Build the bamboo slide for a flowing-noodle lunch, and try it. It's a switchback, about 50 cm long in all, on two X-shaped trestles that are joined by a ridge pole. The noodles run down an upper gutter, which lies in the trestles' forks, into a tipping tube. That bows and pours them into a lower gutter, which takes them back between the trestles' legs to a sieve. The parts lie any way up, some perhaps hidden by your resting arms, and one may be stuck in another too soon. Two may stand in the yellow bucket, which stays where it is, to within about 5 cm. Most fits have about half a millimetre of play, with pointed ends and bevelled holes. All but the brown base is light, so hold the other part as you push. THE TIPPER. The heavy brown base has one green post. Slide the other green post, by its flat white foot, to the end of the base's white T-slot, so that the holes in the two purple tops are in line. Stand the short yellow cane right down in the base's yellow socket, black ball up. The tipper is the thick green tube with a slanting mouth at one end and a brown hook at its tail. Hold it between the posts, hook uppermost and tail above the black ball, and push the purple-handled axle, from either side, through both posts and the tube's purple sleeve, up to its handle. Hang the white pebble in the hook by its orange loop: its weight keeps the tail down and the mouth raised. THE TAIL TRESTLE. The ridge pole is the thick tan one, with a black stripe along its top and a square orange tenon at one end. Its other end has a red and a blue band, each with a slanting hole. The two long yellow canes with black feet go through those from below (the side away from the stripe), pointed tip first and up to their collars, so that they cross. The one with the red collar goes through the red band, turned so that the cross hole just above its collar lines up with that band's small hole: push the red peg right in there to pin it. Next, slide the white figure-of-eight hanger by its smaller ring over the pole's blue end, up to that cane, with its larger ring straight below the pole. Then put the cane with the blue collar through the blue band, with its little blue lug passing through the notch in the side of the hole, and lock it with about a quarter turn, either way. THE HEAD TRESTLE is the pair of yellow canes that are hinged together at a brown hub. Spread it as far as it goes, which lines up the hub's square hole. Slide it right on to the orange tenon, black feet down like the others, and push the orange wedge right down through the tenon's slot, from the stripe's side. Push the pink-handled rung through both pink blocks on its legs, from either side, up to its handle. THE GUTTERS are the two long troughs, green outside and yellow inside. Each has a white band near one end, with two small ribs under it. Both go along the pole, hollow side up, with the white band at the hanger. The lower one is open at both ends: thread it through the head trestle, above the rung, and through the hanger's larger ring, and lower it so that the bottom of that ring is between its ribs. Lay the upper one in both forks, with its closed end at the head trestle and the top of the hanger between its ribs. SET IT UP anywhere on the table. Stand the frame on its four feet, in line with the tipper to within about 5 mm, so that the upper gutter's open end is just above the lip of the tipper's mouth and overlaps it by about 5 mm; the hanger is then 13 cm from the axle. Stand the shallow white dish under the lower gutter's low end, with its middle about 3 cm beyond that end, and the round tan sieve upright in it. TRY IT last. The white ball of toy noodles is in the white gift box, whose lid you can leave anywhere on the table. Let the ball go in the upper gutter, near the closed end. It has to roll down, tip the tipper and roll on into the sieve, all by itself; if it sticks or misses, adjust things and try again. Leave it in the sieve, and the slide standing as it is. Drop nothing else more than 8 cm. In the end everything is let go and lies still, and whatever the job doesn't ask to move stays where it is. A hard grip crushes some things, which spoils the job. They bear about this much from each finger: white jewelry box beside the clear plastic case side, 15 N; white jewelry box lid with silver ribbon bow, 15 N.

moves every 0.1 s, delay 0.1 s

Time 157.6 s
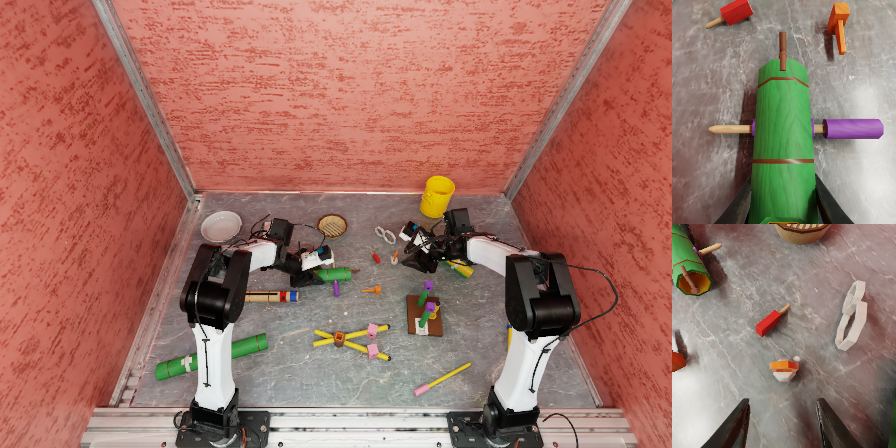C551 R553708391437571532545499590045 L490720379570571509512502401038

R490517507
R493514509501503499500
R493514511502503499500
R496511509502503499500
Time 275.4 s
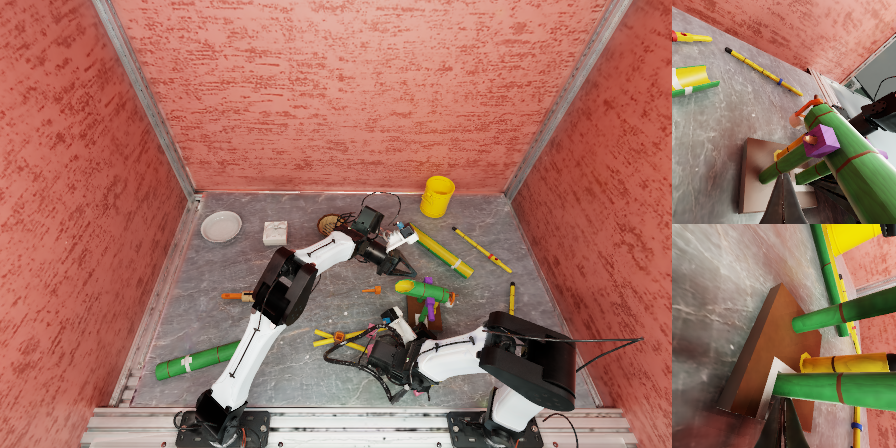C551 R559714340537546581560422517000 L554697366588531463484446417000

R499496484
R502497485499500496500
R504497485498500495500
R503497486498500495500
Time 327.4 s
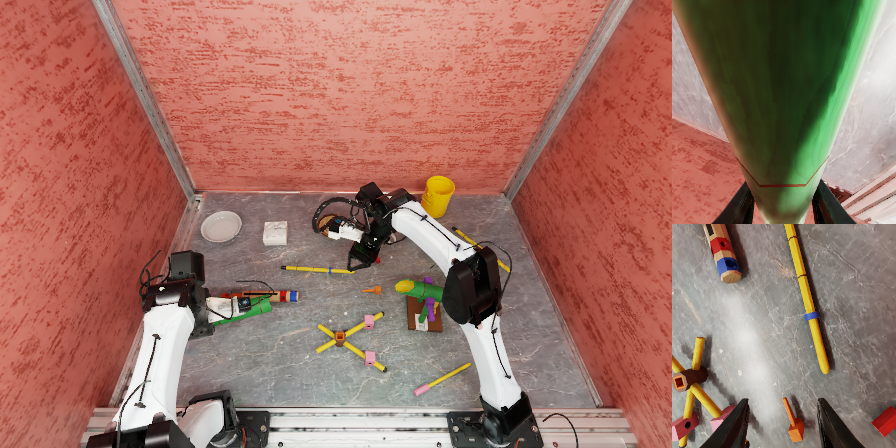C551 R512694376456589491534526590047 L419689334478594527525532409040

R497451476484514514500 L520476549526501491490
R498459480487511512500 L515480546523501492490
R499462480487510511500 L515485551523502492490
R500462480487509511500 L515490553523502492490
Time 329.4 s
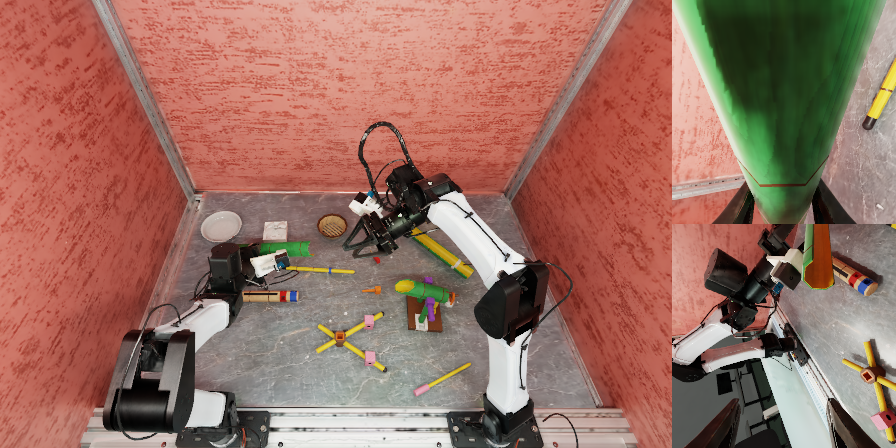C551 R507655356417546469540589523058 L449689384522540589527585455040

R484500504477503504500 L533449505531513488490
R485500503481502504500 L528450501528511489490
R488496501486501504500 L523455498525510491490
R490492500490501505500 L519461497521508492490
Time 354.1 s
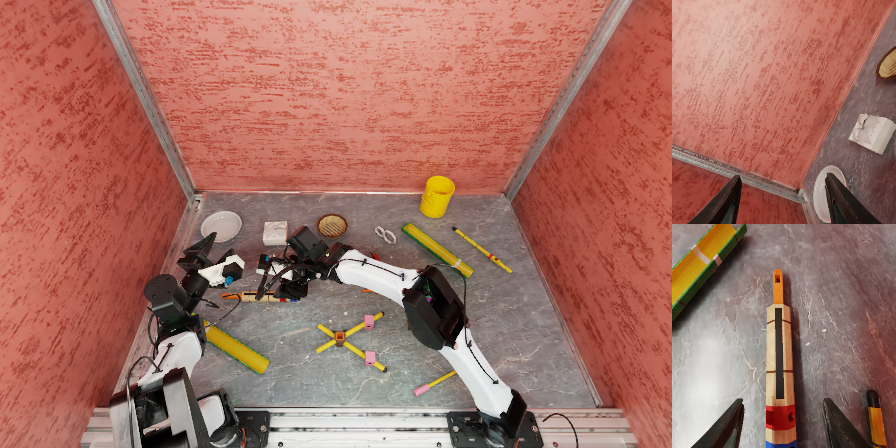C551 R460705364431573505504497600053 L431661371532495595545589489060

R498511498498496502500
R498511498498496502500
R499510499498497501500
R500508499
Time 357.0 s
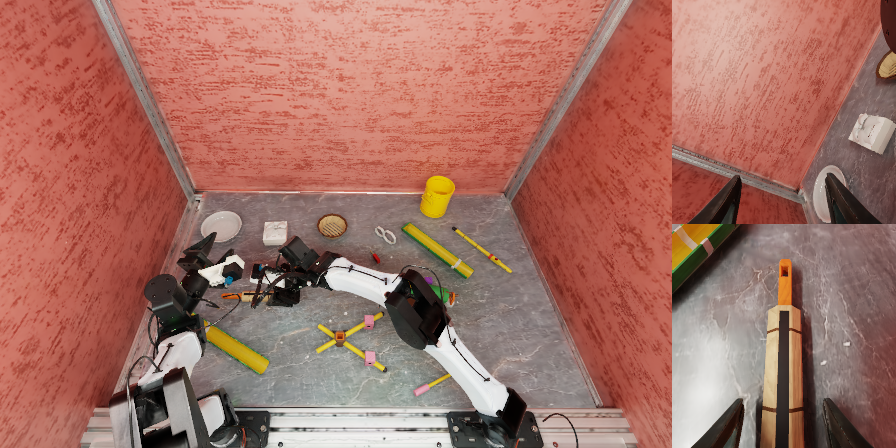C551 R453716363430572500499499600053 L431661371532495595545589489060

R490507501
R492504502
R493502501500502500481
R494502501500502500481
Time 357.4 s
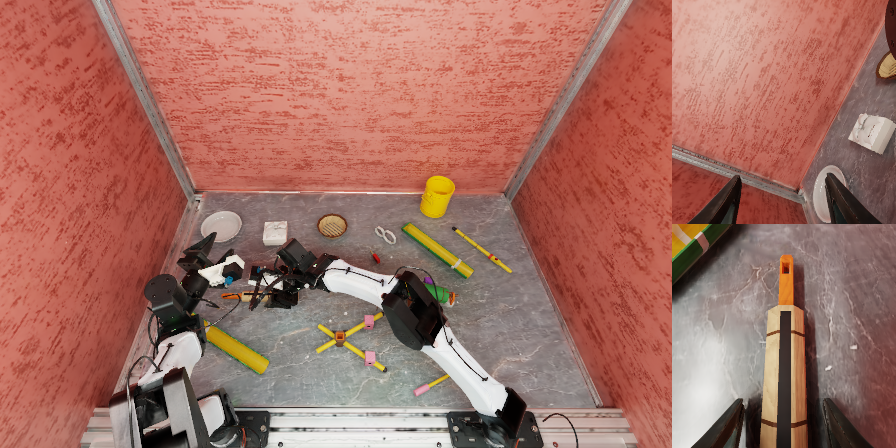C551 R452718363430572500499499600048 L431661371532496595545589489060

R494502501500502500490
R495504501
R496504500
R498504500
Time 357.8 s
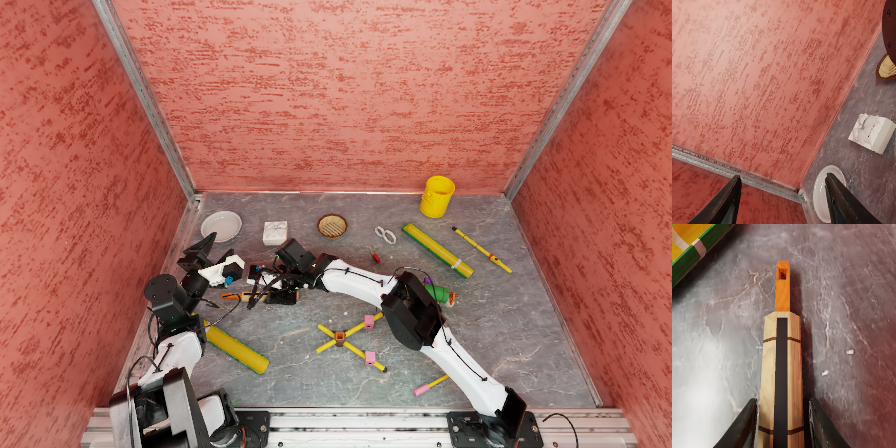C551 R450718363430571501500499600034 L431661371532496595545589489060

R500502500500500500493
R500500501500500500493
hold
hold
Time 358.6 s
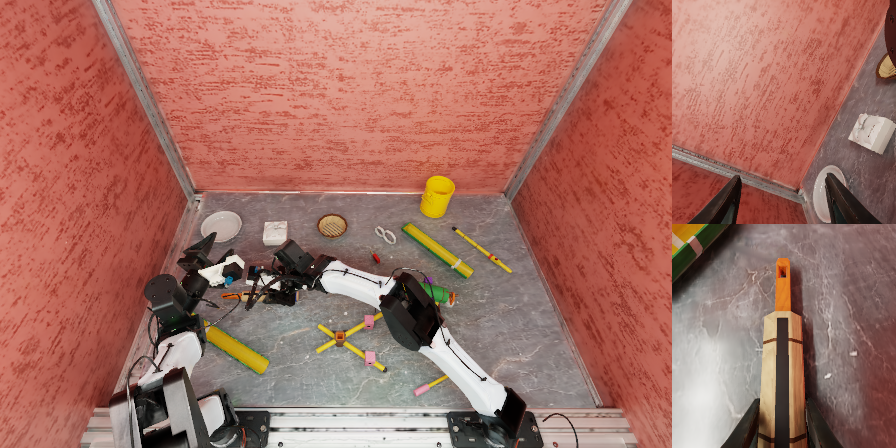C551 R450719363430572501501499600028 L431661371532496595545589489060

R500500500500500500473
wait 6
R503489503
R506478506
R512469511501502500490
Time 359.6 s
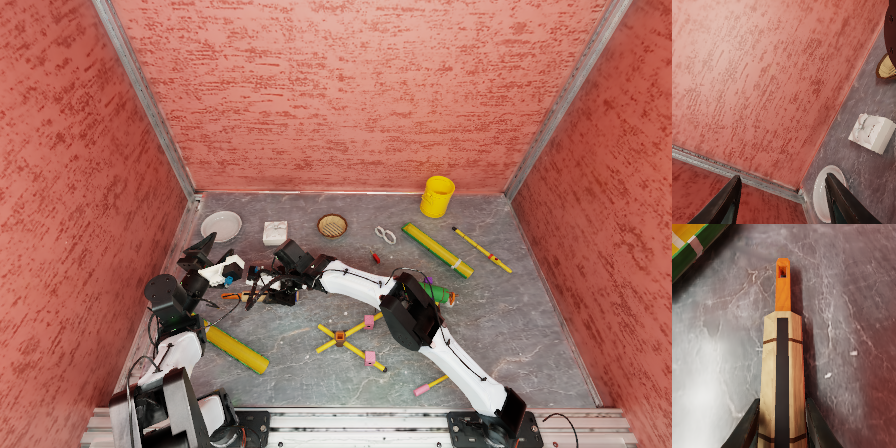C551 R450718363431572501501499600028 L431661371532496595545589489060

R518464515
R528463523501504501490
R533457529503504502490
R534452529504504503490
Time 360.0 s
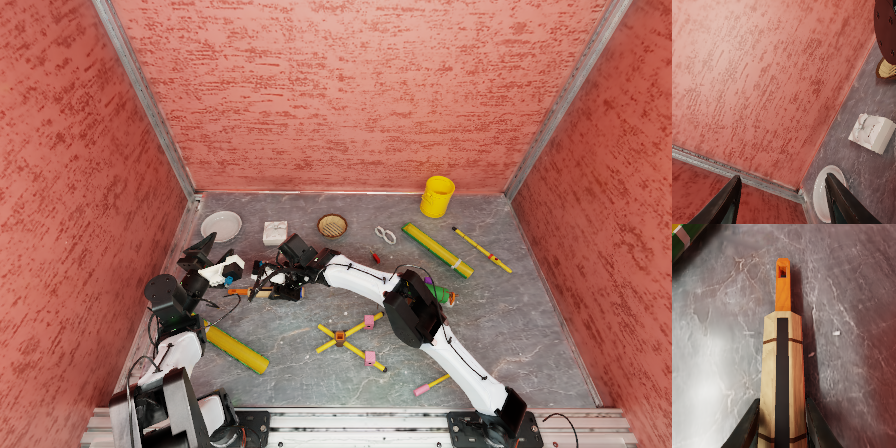C551 R455717367433575502504502600028 L431661371532496595545589489060

R535454526504503504490
R535459521503502503490
R535464518502502502490
R537466517502502502490
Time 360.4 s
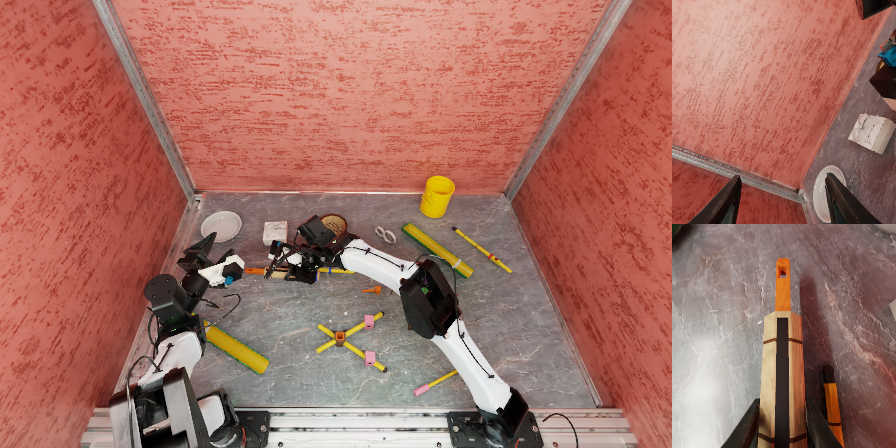C551 R467710378434574508512500599028 L431661371532496595545589489060

R539466515502502502490
R539465514502501503490
R539462514503501504490
R539463513503501504490
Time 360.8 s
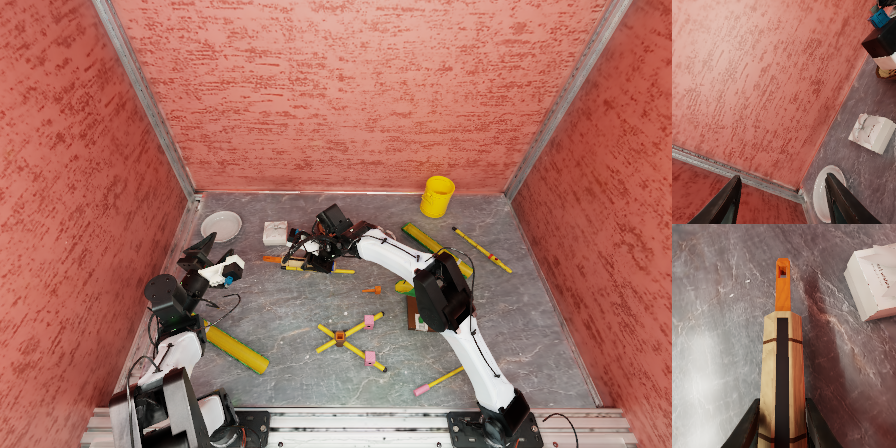C551 R479707385435575512518500598028 L431661371532496595545589489060

R539465510503502503490
R540466509503502503490
R541468507502502503490
R541469506502502503490
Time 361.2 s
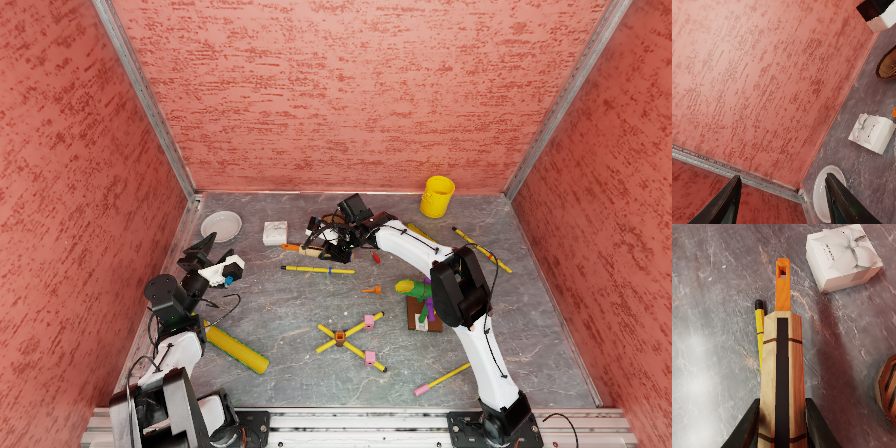C551 R492703391436575516524500597028 L431661371532496595545589489060

R543471505502502503490
R543474503503502503490
R542475502503502503490
R542476501503502503490
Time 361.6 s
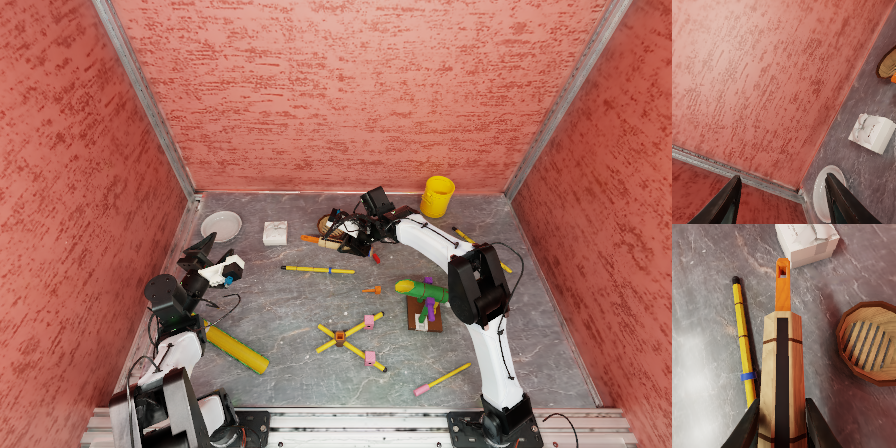C551 R506700395438576520530500595028 L431661371532496595545589489060

R542477501504502503490
R542478499504502503490
R542479497504502503490
R541479497505502504490
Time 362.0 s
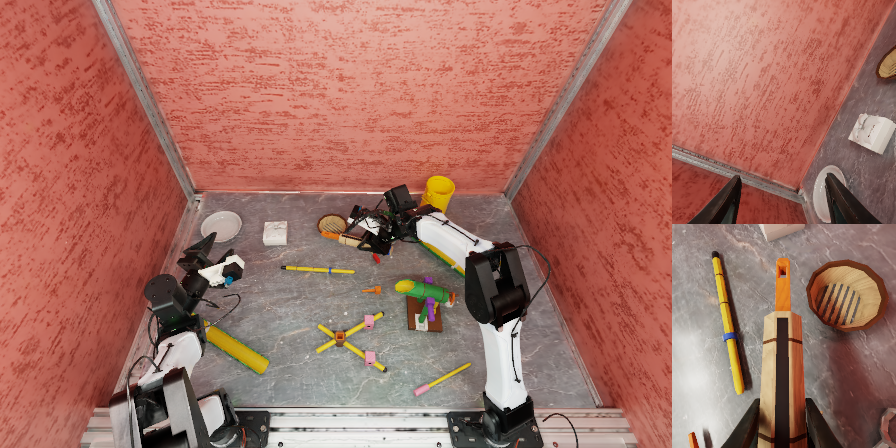C551 R521700397440577523537501593028 L431661371532496595545589489060

R540479496505502504490
R540480495505502504490
R540480494506502504490
R539482492506502503490
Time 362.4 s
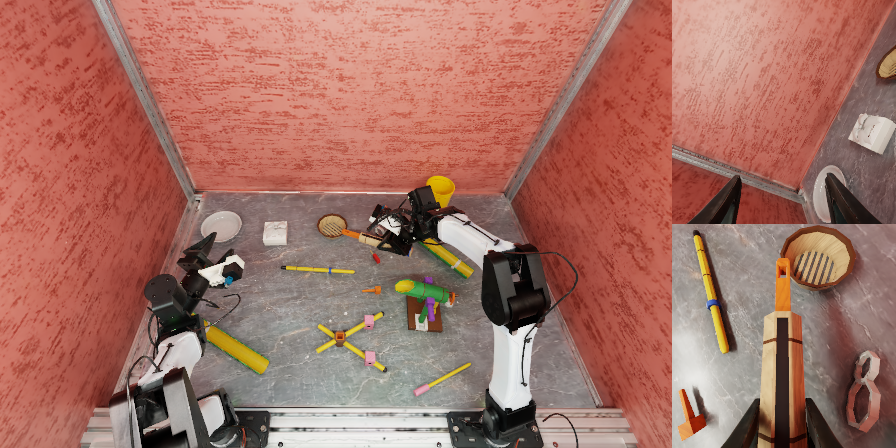C551 R536700397442577526543502590028 L431661371532496595545589489060

R539482490506502503490
R539483489506502503490
R538484487506503504490
R538486484506503503490
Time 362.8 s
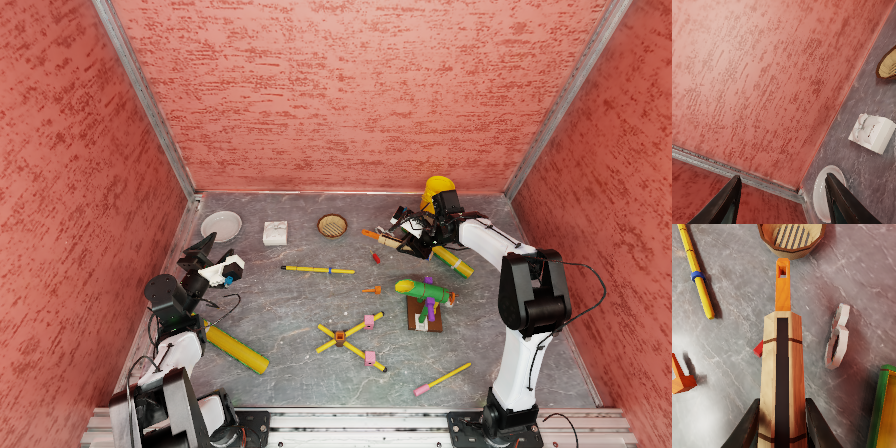C551 R550700394444577530550502587028 L431661371532496595545589489060

R537487482506503503490
R536486482506503503490
R535487481506503503490
R534489479506503503490
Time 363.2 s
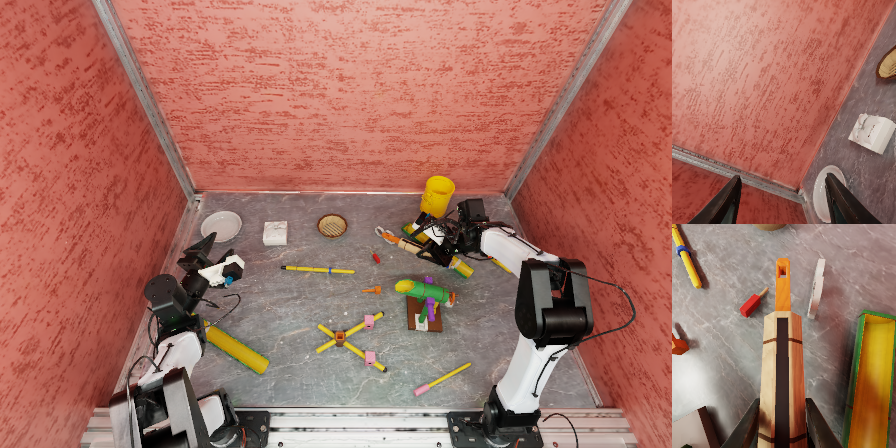C551 R565701390447577535557502582028 L431661371532496595545589489060

R533491477506503503490
R531492474506503503490
R530493472506504503490
R529493472506504503490
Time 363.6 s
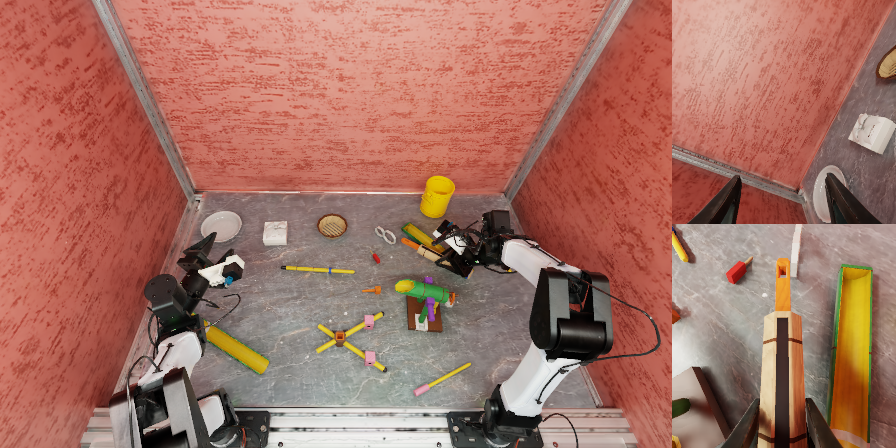C551 R578702383450577540564502577028 L431661371532496595545589489060

R527495470506504503490
R526496469507504502490
R524498468506504502490
R521499466506504502490
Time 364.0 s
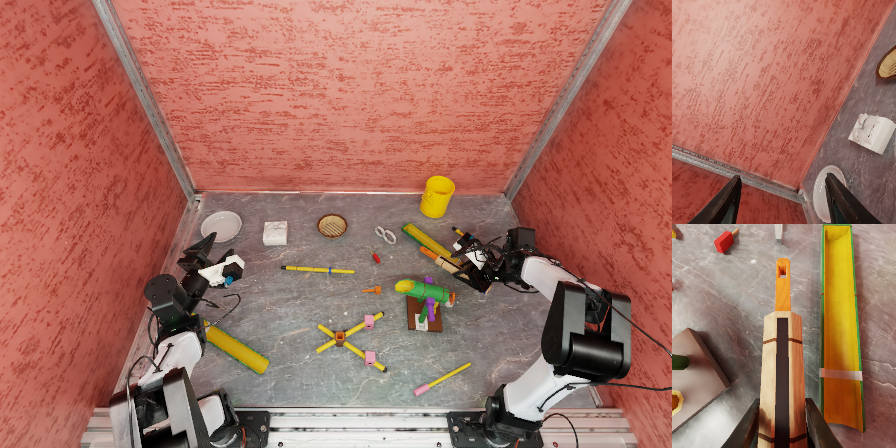C551 R589704374453576545571502571028 L431661371532496595545589489060

R519500465507505502490
R517501463506505502490
R514503463507505502490
R512503465507505502490
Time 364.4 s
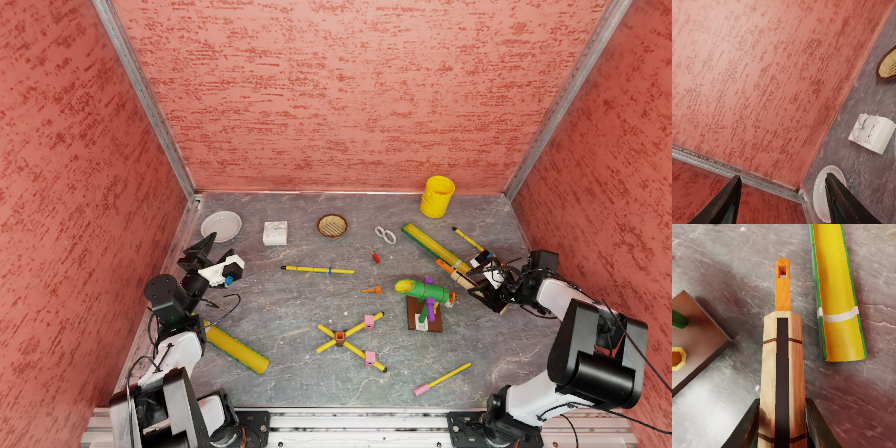C551 R599708361458575551579502562028 L431661371532496595545589489060

R508504466507504502490
R503501475506502502490
R500500480506501501490
R498500483506501501490
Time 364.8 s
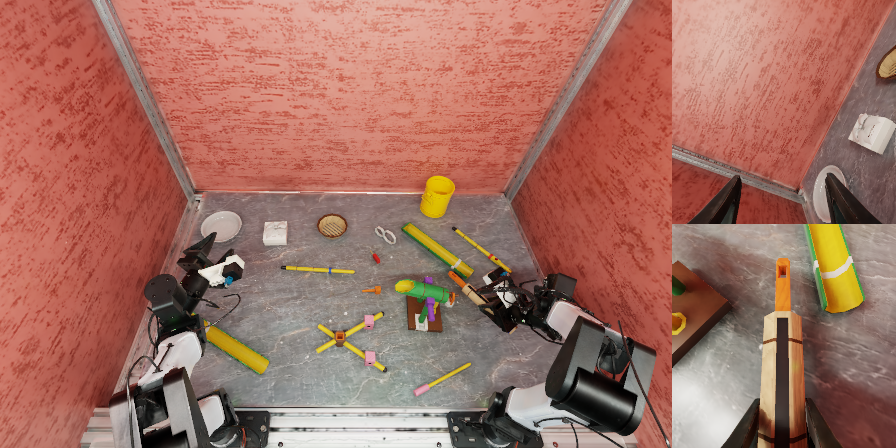C551 R603710352462574555583501556028 L431661371532496595545589489060

R497501482506501501490
R496500484505501502490
R495499487505500502490
R495498489505499502490
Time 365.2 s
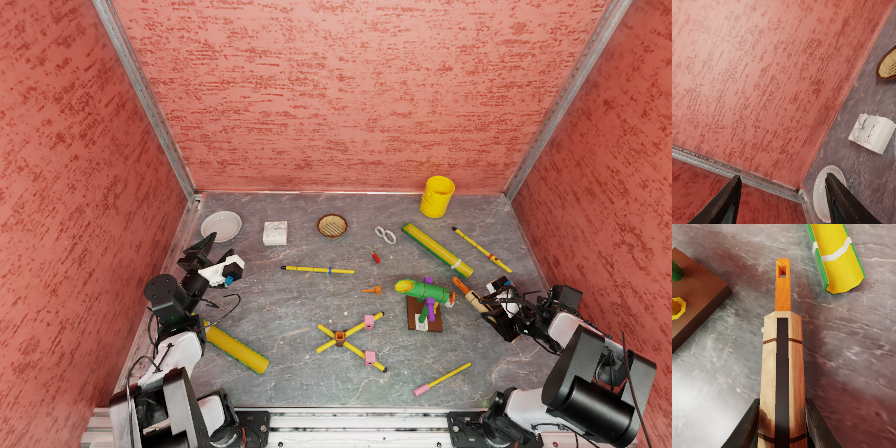C551 R604712348464574557585500552028 L431661371532496595545589489060

R495499489505499502490
R494499489505499502490
R494499488504500502490
R493498491504499501490
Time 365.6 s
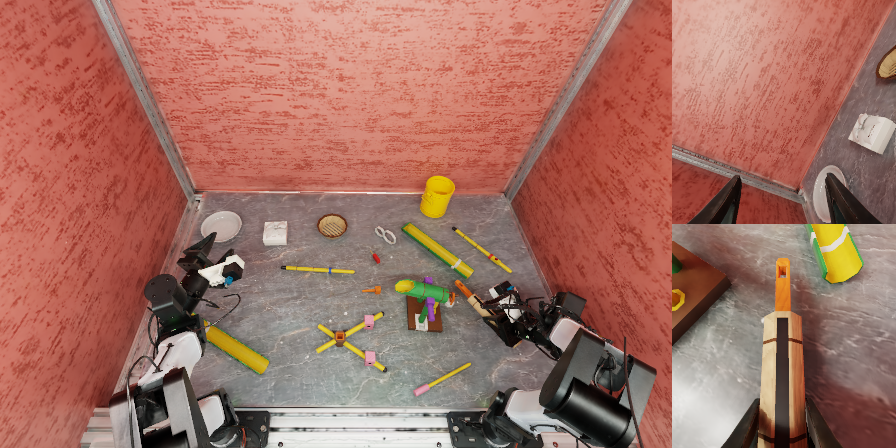C551 R605713345465573559586500551028 L431661371532496595545589489060

R493496494504498501490
R492497495504498501490
R492497495504498502490
R492497495504498502490
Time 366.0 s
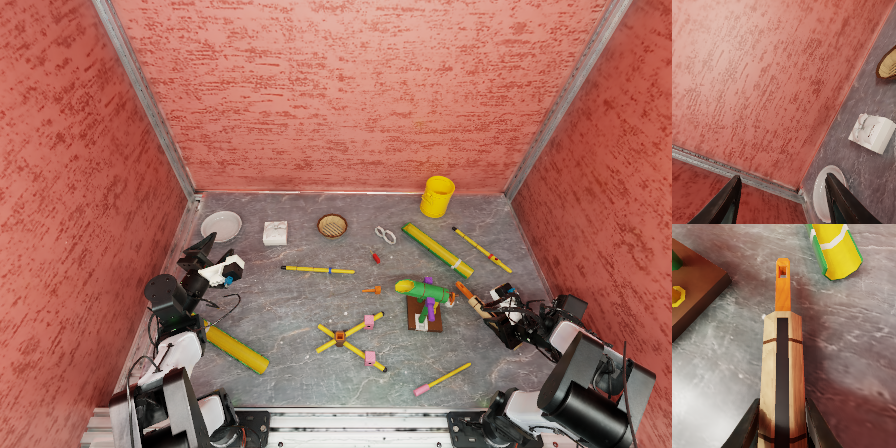C551 R605713344466573559587500550028 L431661371532496595545589489060

R492497496503498502490
R493497497503498502490
R495498498
R497499498
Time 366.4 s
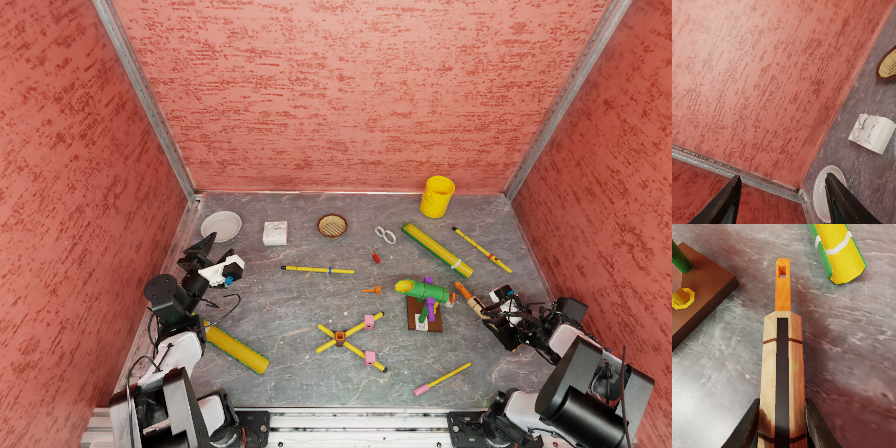C551 R604712344465571561586499551028 L431661371532496595545589489060

hold
hold
hold
hold
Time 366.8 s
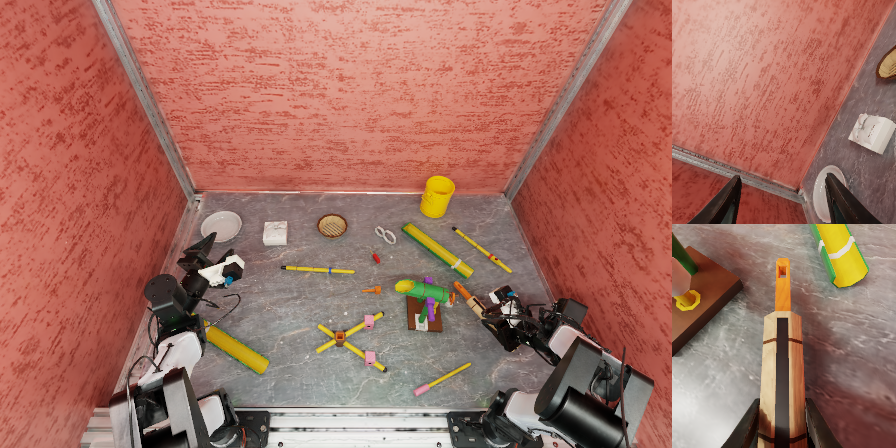C551 R603712343464570561586499552028 L431661371532496595545589489060

R499506500
R499510500
R499513500
R500510502
R501509503
R502509504
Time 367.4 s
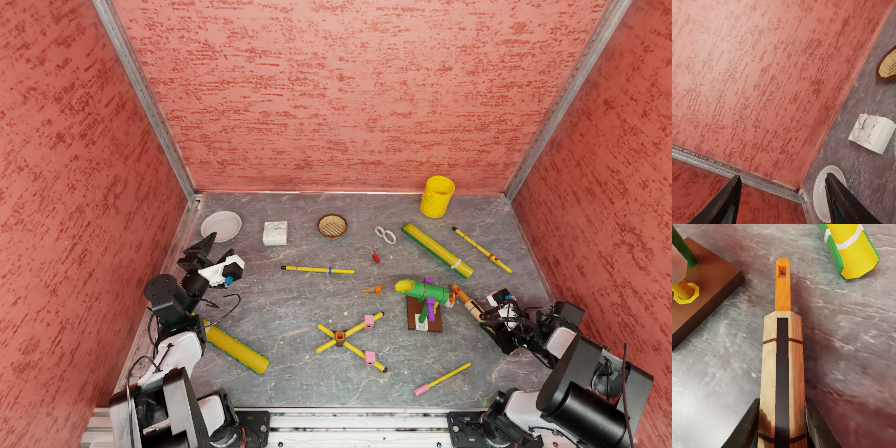C551 R603715343463570561586500552028 L431661371532496595545589489060

R501512502
R501513502
R501509502
R502505503
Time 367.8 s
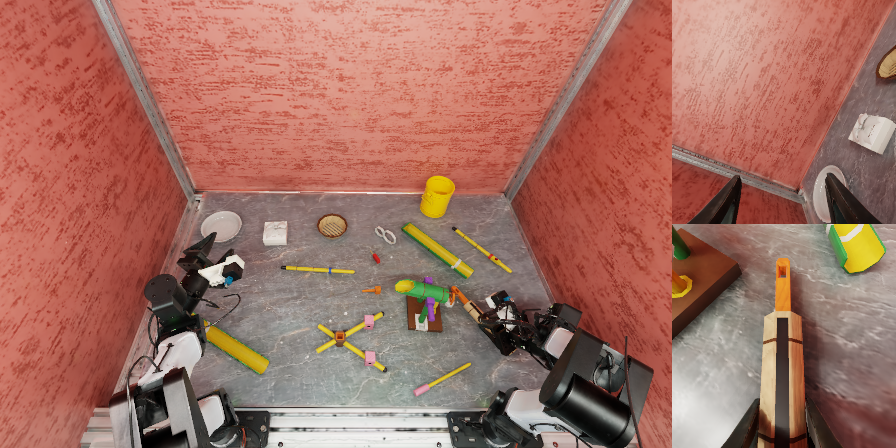C551 R603717343463570561586500552028 L431661371532496595545589489060

R502503503
R501503502
R500504502
R500504501
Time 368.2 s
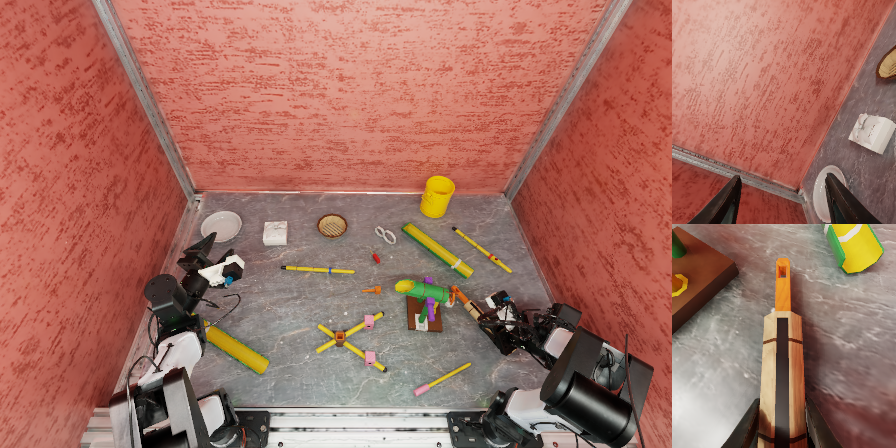C551 R603718343464570562586499552028 L431661371532496595545589489060

R500503501
R500502500
hold
hold
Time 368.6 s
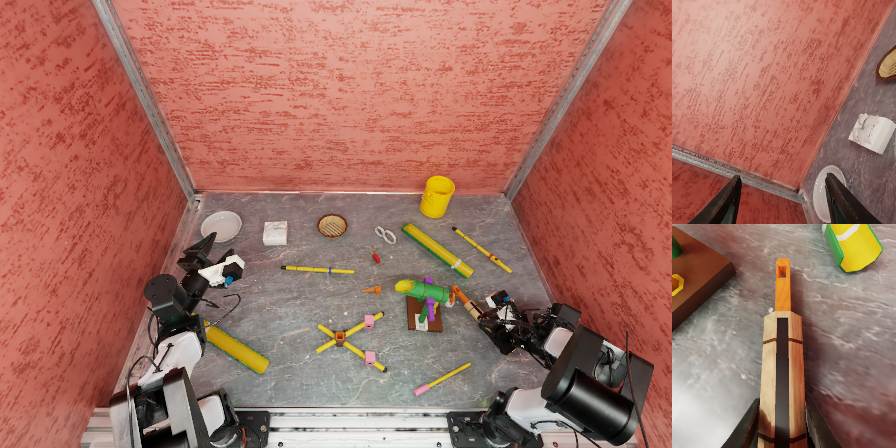C551 R603718344464570562586499551028 L431661371532496595545589489060

hold
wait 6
R500501499499500500522
R500501499499500500522
R500501499499500500520
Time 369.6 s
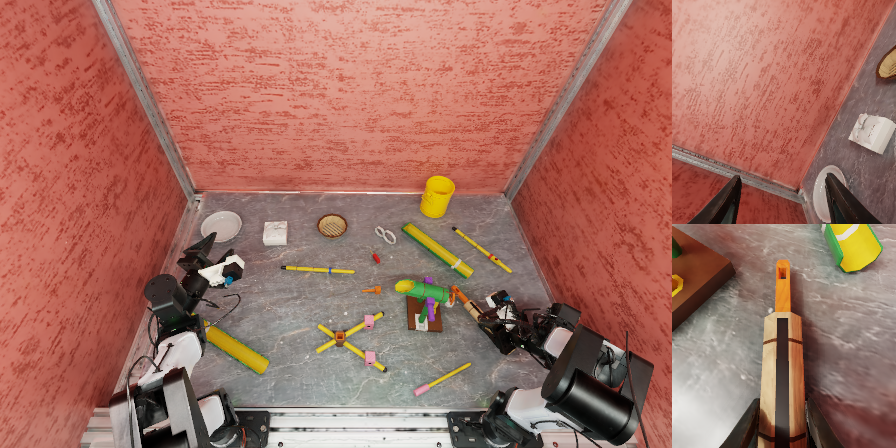C551 R603718344464570562586500551039 L431661371532496595545589489060

hold
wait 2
R504490495
R507480490
R510470488
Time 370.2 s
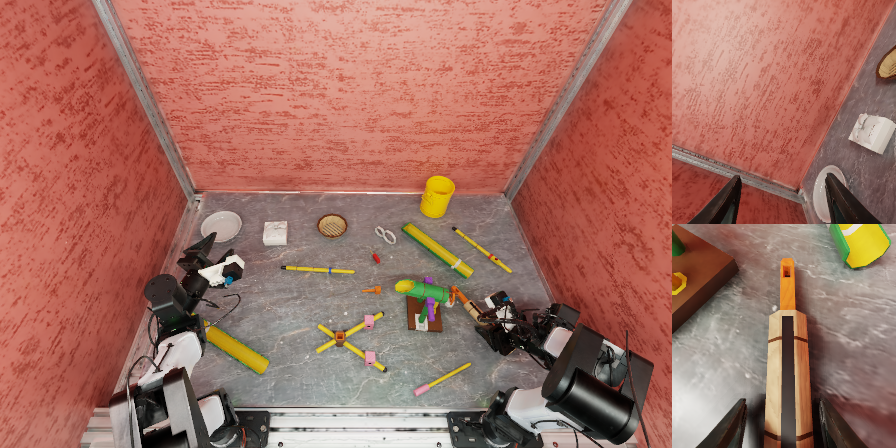C551 R603718342463571560586501551049 L431661371532496595545589489060

R511463488
R504474490
R496486492500497502500
R493494495500497503500
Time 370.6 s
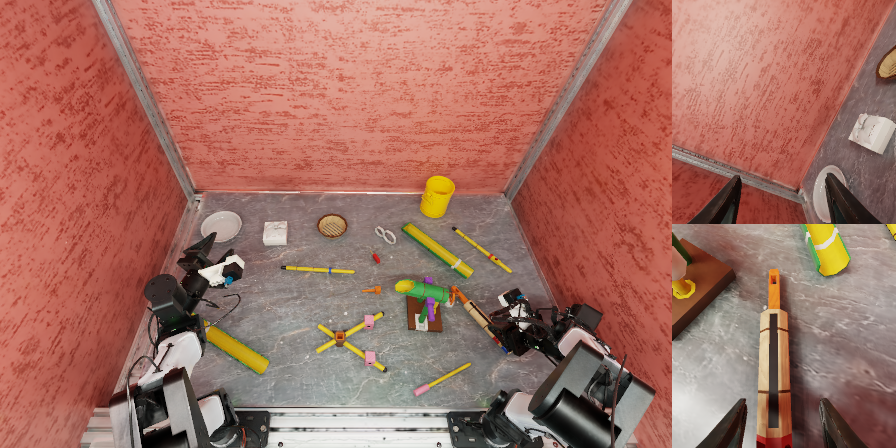C551 R607710339466572561587499550049 L431661371532496595545589489060

R496494499501498502500
R498493501503498501500
R499492502503498500500
R500493503503499500500
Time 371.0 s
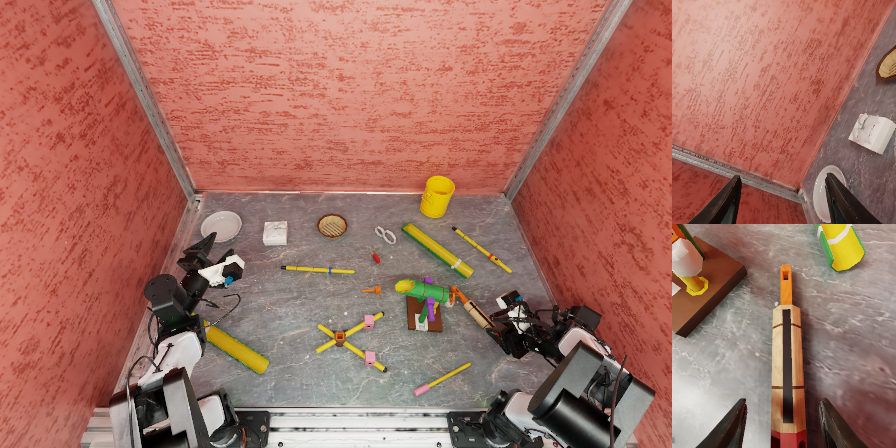C551 R606710338464572559586501551049 L431661371532496595545589489060

R501493503
R502495503
R501497502
hold
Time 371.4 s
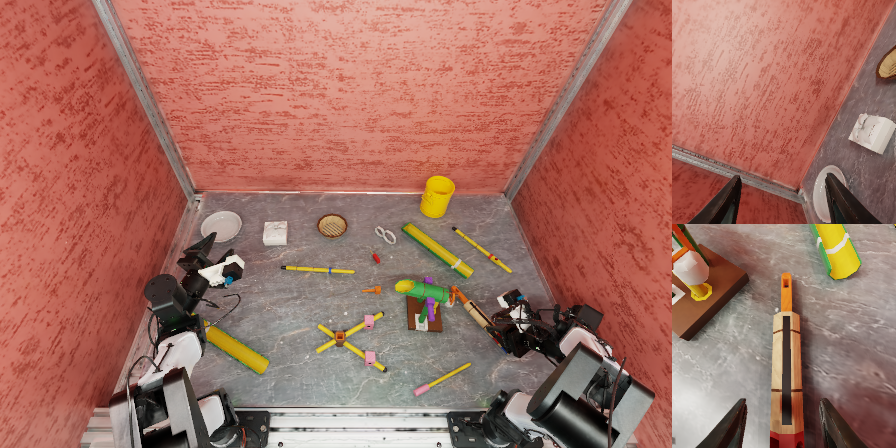C551 R606709339463571561586500551049 L431661371532496595545589489060

hold
hold
L494504512496498501500
L487508524492496502500
L480513534487493504494
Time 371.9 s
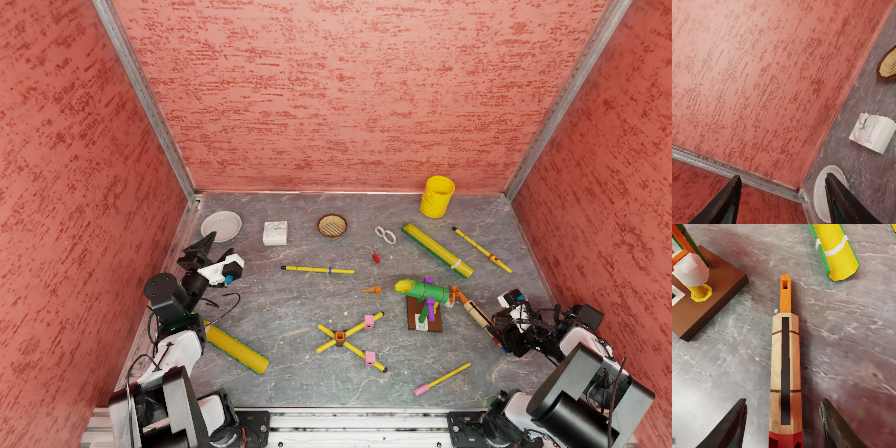C551 R606708339463570561586500552049 L430661373531497595545589489060

L477519537484492505494
L484520525486494504500
L485527524484494505495
L484532525482494506495
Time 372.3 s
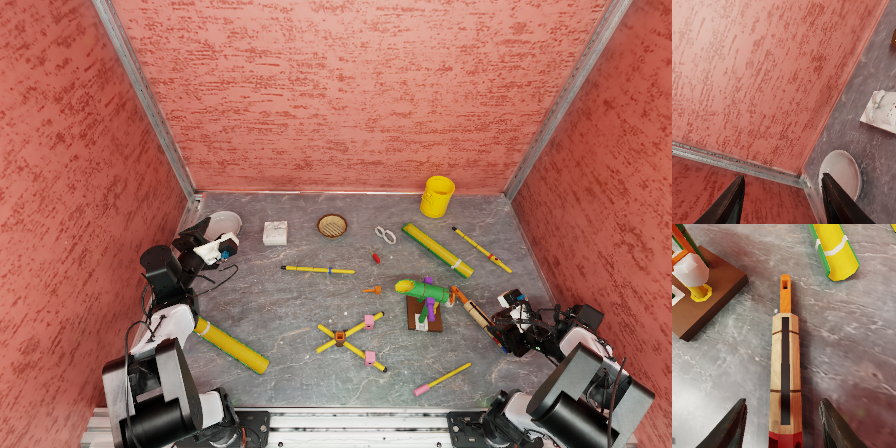C551 R606708339464570561586500552049 L423663384524508597542589482054

L486528524484495505500
L484530524482495507494
L484534523480495508494
L489528517484497506500
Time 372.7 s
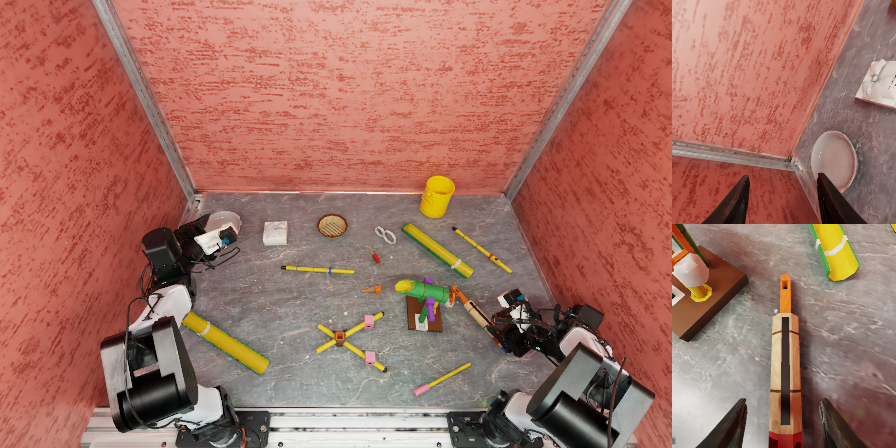C551 R606708339464570561586500551049 L418669393518523596538588472047

L489533515482497507495
L489538514479497508495
L487540518477498510493
L487543516476499511495
